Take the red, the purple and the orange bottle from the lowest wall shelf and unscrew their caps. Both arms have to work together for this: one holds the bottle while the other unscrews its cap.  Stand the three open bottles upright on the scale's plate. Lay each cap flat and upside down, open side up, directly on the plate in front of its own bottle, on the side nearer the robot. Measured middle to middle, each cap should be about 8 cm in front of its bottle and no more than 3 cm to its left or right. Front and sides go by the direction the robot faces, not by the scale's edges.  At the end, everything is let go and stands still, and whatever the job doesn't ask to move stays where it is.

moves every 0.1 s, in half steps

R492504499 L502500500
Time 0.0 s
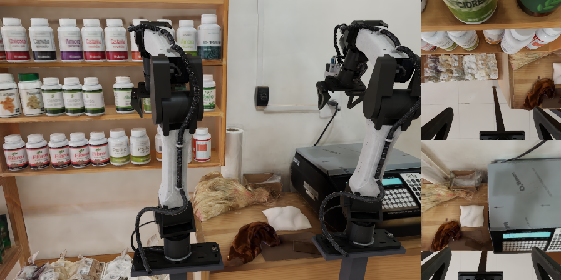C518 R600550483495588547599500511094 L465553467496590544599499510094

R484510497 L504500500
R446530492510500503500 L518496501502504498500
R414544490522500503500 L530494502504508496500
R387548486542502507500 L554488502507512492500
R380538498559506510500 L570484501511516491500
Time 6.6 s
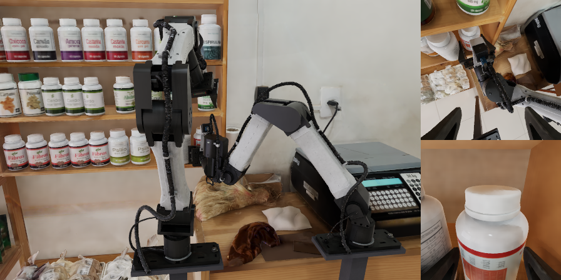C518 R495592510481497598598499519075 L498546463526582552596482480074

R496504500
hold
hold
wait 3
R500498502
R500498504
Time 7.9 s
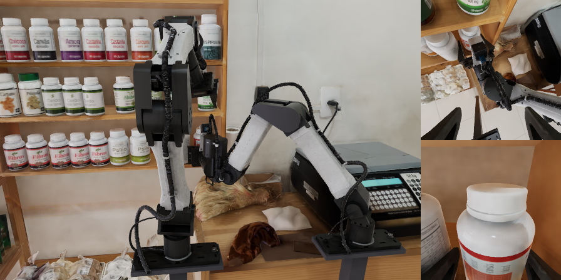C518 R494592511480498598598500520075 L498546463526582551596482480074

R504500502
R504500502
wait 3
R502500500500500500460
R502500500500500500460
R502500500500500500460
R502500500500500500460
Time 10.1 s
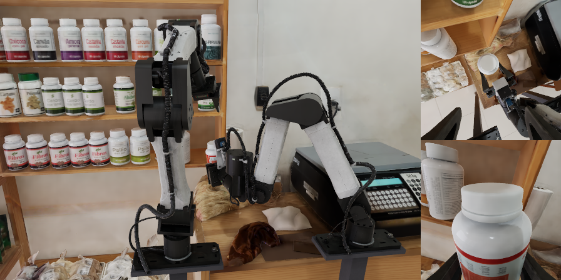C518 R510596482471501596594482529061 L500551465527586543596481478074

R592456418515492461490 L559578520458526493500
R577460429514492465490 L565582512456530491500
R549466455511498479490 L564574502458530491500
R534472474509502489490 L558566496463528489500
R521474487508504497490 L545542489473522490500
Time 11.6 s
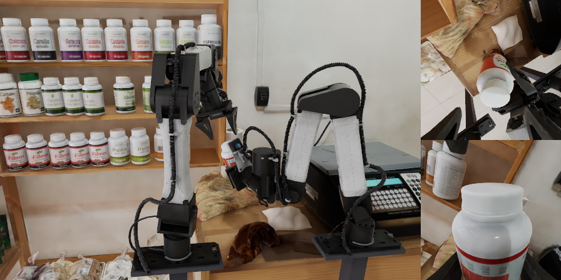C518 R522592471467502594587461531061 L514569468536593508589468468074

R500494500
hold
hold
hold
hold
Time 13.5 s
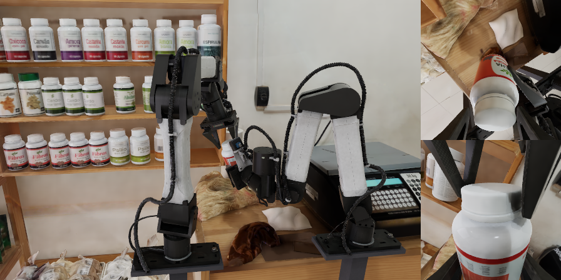C518 R522591471467501594587462531061 L517577468537593505588467467050

L502494500506496496460
L500494500508494499460
L500494500506496498460
L500494502504496500460
L500496502498486498490
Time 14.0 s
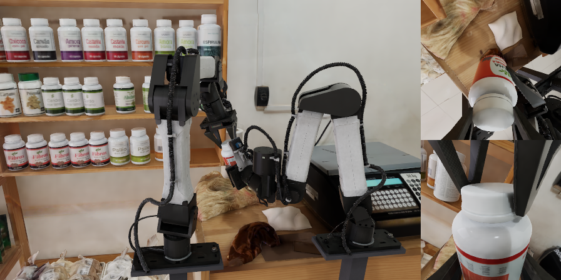C518 R522591471466501594587462531061 L517576467537592507589467468045

R500504502 L502498504494476498490
R500504502 L502498504478440495490
R502504502 L502498504465408490490
R502504502 L502498506455382487490
R502504502 L502498506449370485490
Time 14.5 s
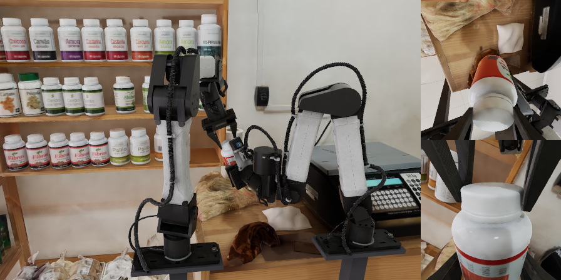C518 R522590471466500594587463532061 L517576467537592508593462503045

R502506502 L502500506445364484490
R502506502 L500500506443360484490
R500506502 L500502504443360484490
R500506502 L500502504443360486490
R500504500 L498502504443362486490
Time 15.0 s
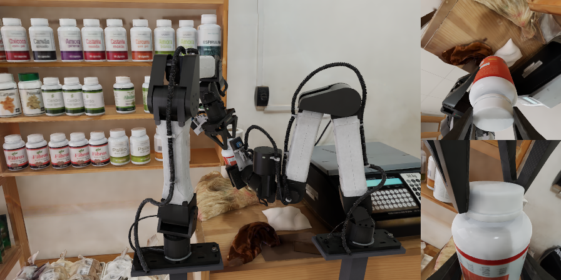C518 R522590471467500594588463531061 L518575468537592510546473585045

R498504500 L498502504443364486490
R498504500 L496498504455392489490
R496502500 L492492501464418492490
R494500500 L486476499476450496490
R494498500 L480460497484470499490
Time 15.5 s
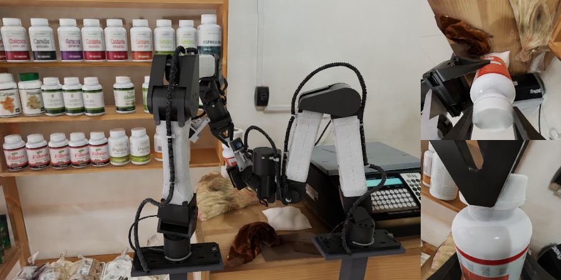C518 R523591471469501595588462529061 L518573469538592512492490599045

R494498500 L480458497490484499490
R494498498 L481472491490492501490
R494496498 L483496483484496503490
R494496500 L487504483484498503490
R496496500 L491504487486498503490
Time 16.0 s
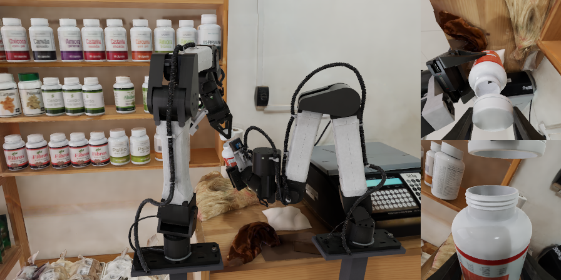C518 R523592471468502595587462531061 L516568469538591514487490599045

R498496500 L493504489488500503490
R498494500 L493504491488500503490
R500494500 L493504491490500503490
R500496500 L492508493490500503490
L494510496490500501490
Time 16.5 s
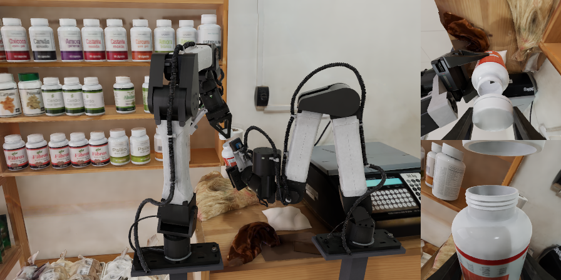C518 R523591471467501594587462531061 L516568468537592512487493599045

L496508498494500502490
hold
hold
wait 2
R508496507 L500496500
R515494513 L500496500
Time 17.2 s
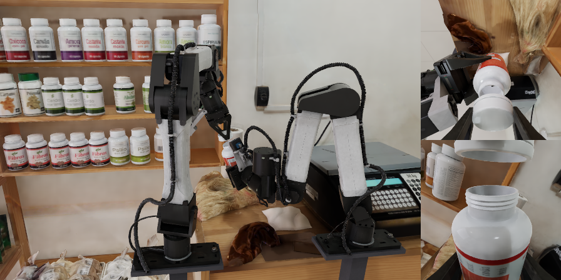C518 R522591471467501594587462531061 L515568468537593509486495599045

R550486537500504502490 L498490498
R584480558500506504490 L496488498
R621474574499510508490 L496488498
R631476577499510510490 L496492498
R629484575497508512490 L496496498
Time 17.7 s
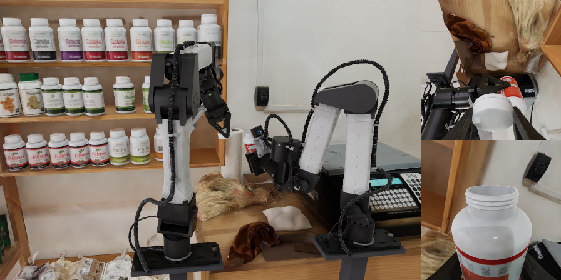C518 R543585487479497598593468518061 L515567468537593510487494599045

R626492568495506512490
R624500562491502511490
R622504560491500513490
R621510556489500515490
R619516554489498515490
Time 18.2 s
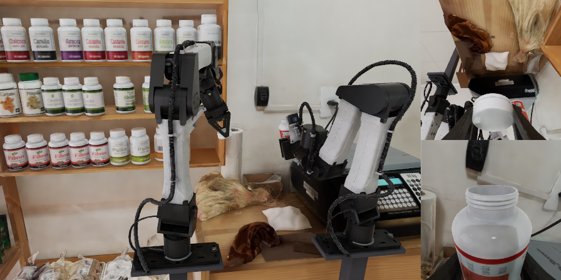C518 R576580504496495600597476503061 L515566468536593510487494599045

R617514550489498517490
R615504552493498520490
R615496556497498522490
R616500558497498522490
R623510554494500524490
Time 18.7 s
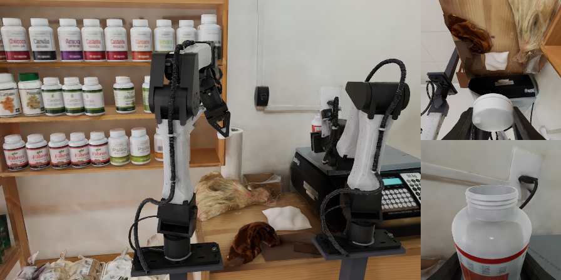C518 R604579514507496600598484493061 L515566468537593510487494599045

R625512552494502524490
R627512549496502524490
R631512547497502522490
R636518541495498520490
R638520539495496518490
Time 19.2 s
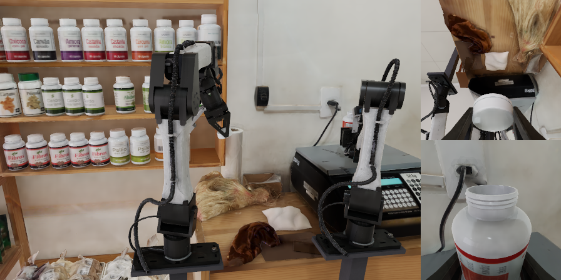C518 R639579525517496598598494483061 L515566468537593510487494599045

R630526533493492514490
R622532530493490512490
R581542521493488512490
R547548515493488512490
R514554507493490512490 L510498503510508499490
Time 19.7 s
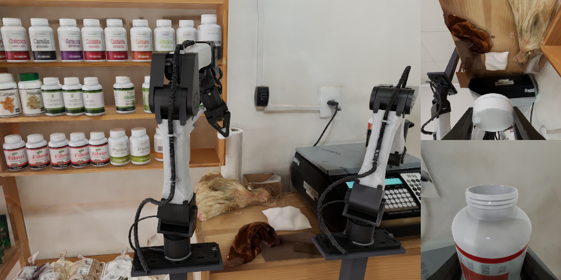C518 R662583529518497598598496482061 L515566468537593510487494599045

R495548508495490510490 L520496505518516497490
R494534504497494508490 L541492513538532495490
R496516502502496504490 L563488520557546492490
R498504502 L586480530575558485490
L599470545588564480490
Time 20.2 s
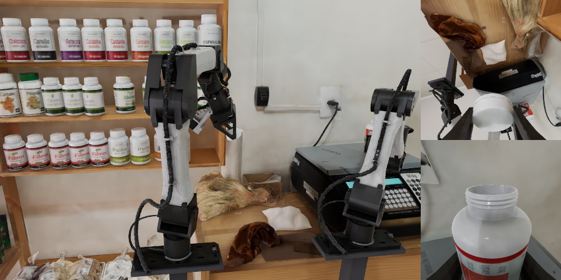C518 R661589530514500599599498486061 L523567468543588519509475596045

L610464559594568476490
L620458568598570472490
L625452572598570470490
L626446568600568469490
R502500500500500504524 L628438567602568467490
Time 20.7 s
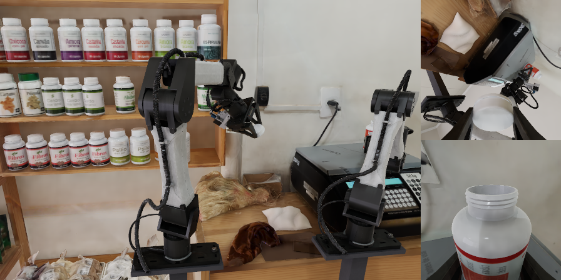C518 R661590530514500599599499486062 L542565476566568533537433564045

R500498500500500502524 L628440563603566465490
R499494492500500500521 L626444561605566465490
R497494482 L625446556604564467490
R493486453 L619442550609562465490
R487476425 L615436542613560463490
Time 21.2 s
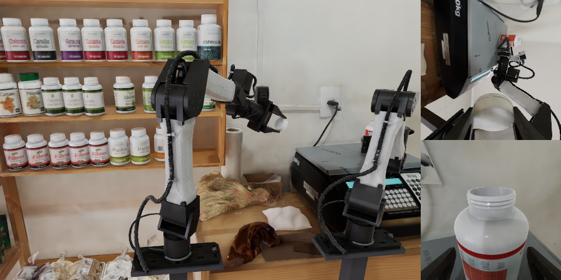C518 R661590527513500599599500487084 L563563486587539530538408509045

R475462400498500504500 L606436533617556464490
R461440395502498504500 L600436527621554462490
R430432401497488522500 L595436522627550460490
R406438408489480541500 L591428518631548459490
R388450410480470567500 L587420512639542455490
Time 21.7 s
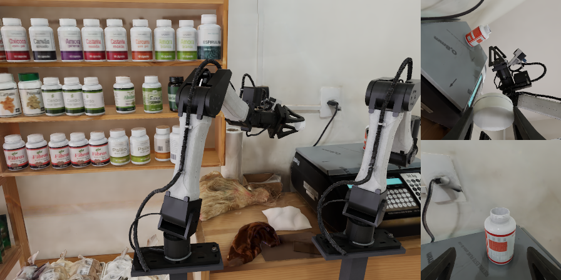C518 R652572508509497600599506491084 L581565495598511514517416449045

R378468410472464588500 L582418503644538451490
R374492411463460606500 L577428493646530450490
R368512411454458617500 L569440485644526447490
R361520415452456623490 L558446476634518447490
R357510414452454625490 L548450469624512448490
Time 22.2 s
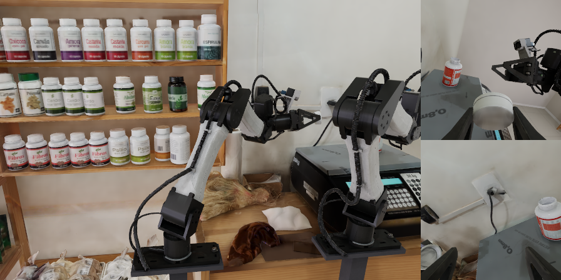C518 R630558492484506599584553510077 L596561499599485492488472405045

R357494422456454621494 L530454464599506456490
R357478426458456617500 L518458465577504463490
R371480451463464598500 L508466470550500473490
R387486474468470582500 L503476478533500480490
R416500504476480557500 L503488482519498485490
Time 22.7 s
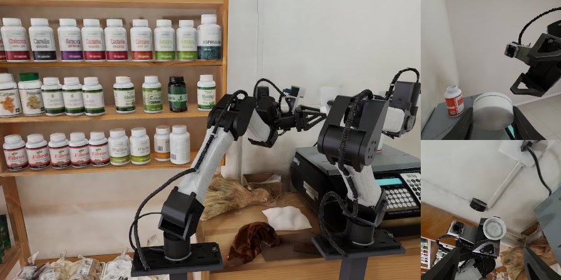C518 R607551483457505590541590514074 L599556496595475482483509402045

R445510520481490539500 L505492486513500489490
R474516522487500521500 L507496488511500491490
R495520518489508511500 L507496488509500491490
R507522511491510507500 L507498490507498492490
R508520507494510504500 L502496494504498494490
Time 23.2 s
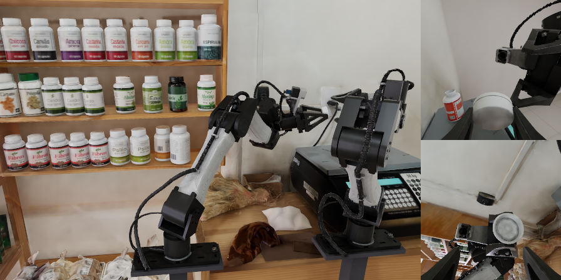C518 R601550486451505587530595511074 L600556494594474479483514403045

R506520504494508504500 L500494500
R504520502494508504500 L498496506
R502520502494506502500 L497498508
R502520500496506502500 L499500508
R500520498496504502500 L500502506
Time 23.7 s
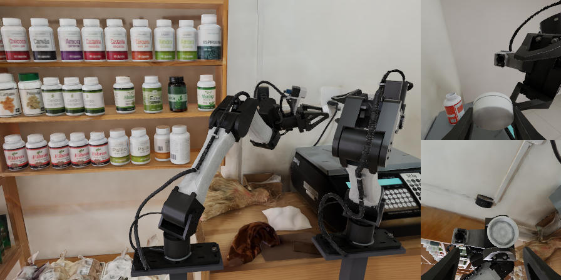C518 R602551486454505589529595509074 L600555494594472480484516403045

R498516498 L500502504
R498506498 L500504504
L500504502
L500504502
L500504502
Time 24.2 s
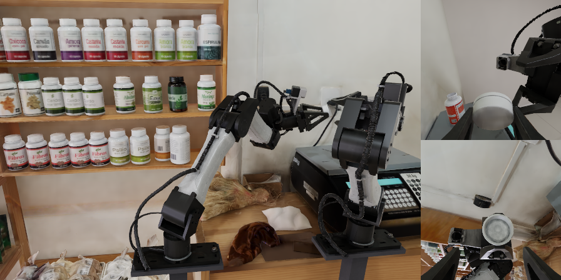C518 R602552486455506589529595508074 L600555494594472480484516402045

L500504502
L500504500
L500504500
L500504500
L500504500
R500500504 L500504500
R499502508 L500504500
R496508526500500496500
R495512542
